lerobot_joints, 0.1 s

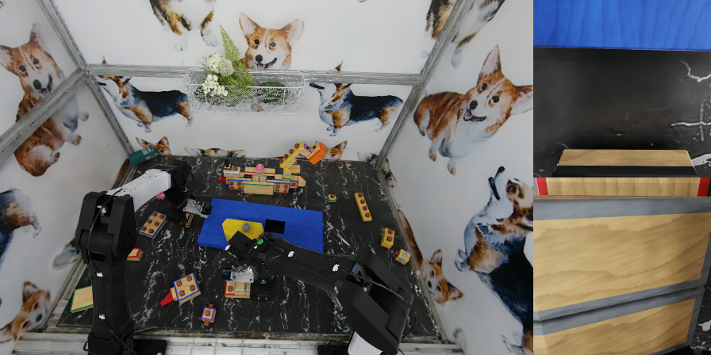R joints 54 101 66 -55 0 -34, 180 -52 46, 1 0 -100, 100 0 1, 84. L joints -7 126 98 -61 0 88, 415 247 25, 0 0 -100, -100 8 0, 64. Camera -49 -51 803, 65 0 -76, 2 -100 2
{"right_j1.pos": 53.9, "right_j2.pos": 100.6, "right_j3.pos": 66.2, "right_j4.pos": -54.9, "right_j5.pos": 0.1, "right_j6.pos": -34.1, "right_grip.pos": 91, "left_j1.pos": -7.1, "left_j2.pos": 126.4, "left_j3.pos": 97.6, "left_j4.pos": -61.3, "left_j5.pos": 0.0, "left_j6.pos": 87.5, "left_grip.pos": 69}

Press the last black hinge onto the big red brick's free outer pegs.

{"right_j1.pos": 53.6, "right_j2.pos": 98.4, "right_j3.pos": 71.0, "right_j4.pos": -62.1, "right_j5.pos": 0.0, "right_j6.pos": -34.3, "right_grip.pos": 93, "left_j1.pos": -10.9, "left_j2.pos": 119.1, "left_j3.pos": 100.0, "left_j4.pos": -69.6, "left_j5.pos": 0.0, "left_j6.pos": 83.1, "left_grip.pos": 25}
